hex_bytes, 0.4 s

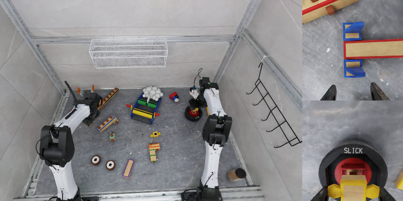R 310 832 586, -5 99 16, 96 0 28, 63. L -367 840 494, -39 89 23, 50 0 86, 45. Camera 912, 2 79 61, 100 -2 0

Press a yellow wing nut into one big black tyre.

7CF7F582F800800800C1E8008008008008008007D8
